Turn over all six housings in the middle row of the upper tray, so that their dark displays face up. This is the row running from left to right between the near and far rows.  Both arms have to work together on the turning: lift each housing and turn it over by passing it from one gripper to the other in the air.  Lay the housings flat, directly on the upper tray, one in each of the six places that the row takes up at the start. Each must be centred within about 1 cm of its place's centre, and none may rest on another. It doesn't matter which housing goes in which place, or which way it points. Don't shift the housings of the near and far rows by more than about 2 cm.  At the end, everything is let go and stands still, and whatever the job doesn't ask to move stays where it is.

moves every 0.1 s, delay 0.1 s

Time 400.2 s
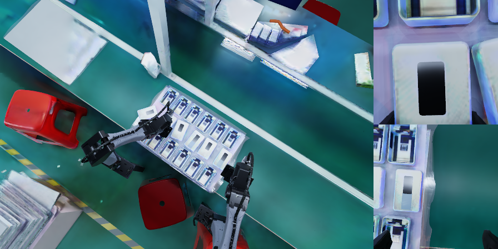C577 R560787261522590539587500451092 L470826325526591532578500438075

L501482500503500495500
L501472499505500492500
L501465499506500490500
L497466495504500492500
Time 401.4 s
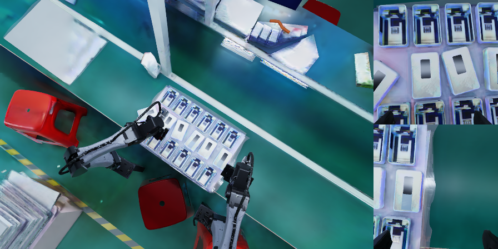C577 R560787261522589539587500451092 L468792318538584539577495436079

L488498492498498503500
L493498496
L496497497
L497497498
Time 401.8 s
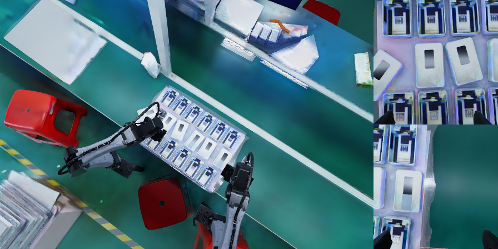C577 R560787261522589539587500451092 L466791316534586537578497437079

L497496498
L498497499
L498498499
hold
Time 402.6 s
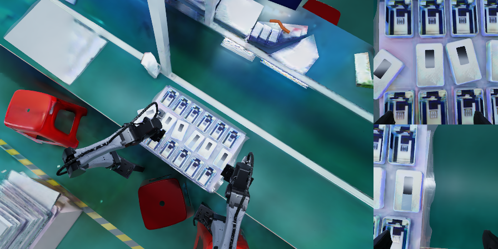C577 R560787261522589539587500451092 L465790316535586538579496438079

hold
hold
hold
hold
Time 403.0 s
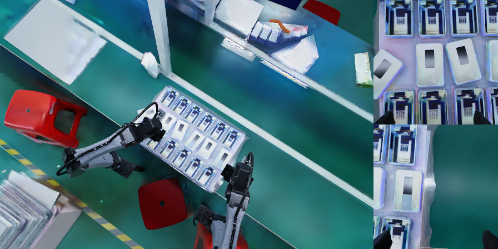C577 R560787261522589539587500451092 L465790316534586538579496438079

hold
hold
hold
hold
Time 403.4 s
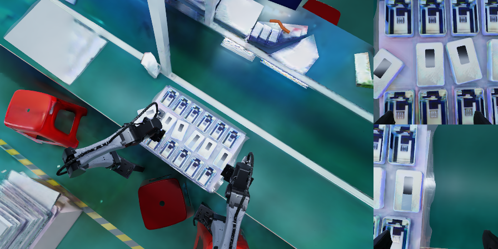C577 R560787261522589539587500451092 L465790316534586538579496438079

done
